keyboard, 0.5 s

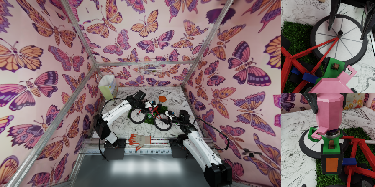R 182 699 299, -89 27 37, 38 -2 92, 58. L 76 647 339, 70 71 -4, -5 -1 -100, 40. Camera 883, -1 77 64, 100 2 0

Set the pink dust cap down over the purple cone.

L> f11 x40
